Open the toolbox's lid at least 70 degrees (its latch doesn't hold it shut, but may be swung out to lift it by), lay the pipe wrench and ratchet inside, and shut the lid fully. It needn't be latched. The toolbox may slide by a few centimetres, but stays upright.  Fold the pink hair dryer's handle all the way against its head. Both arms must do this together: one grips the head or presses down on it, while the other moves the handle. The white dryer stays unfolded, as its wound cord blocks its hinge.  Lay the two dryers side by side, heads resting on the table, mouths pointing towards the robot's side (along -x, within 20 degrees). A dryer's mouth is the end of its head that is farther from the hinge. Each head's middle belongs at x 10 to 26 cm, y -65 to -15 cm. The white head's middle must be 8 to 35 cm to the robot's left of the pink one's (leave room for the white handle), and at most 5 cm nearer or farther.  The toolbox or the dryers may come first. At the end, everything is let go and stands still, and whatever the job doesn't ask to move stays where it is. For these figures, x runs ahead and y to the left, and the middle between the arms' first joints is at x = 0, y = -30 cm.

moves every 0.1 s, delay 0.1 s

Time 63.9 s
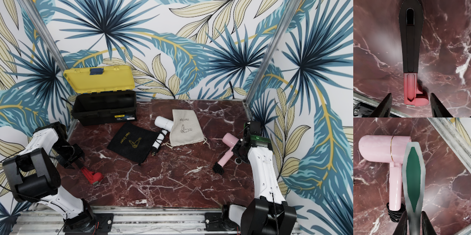C551 R583688344518594528577504437015 L385707337511599490563501577050

hold
L501510499
L502521498
L502529498
L501531500
L499527505
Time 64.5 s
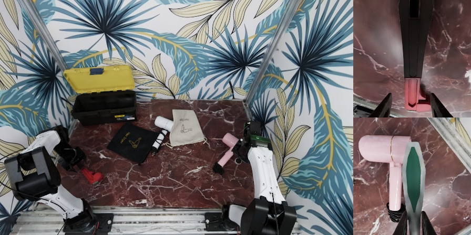C551 R583688344518594528577504437015 L386714334512598487563503578050

L497524507503500502500
L497523507503500502500
L498522506
L498516505
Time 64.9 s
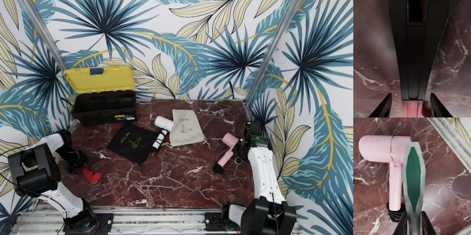C551 R583688344518594528577504437015 L386721335512598487562502578050

L498509505
L499508504502501501460
L499508503501501501460
L498508501500501502467
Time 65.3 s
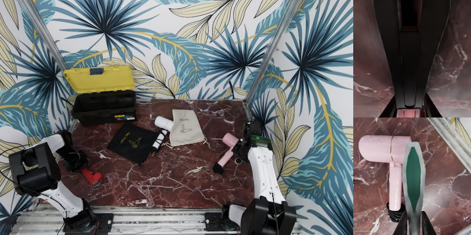C551 R583688344518594528577504437015 L387721336513599489562500579028

L498508500500501502473
L498508501500501502473
L498508501500501502473
L498502501
L497496501501502502490
L497485501501502502490
L497474501501502502490
L497457501501502502490
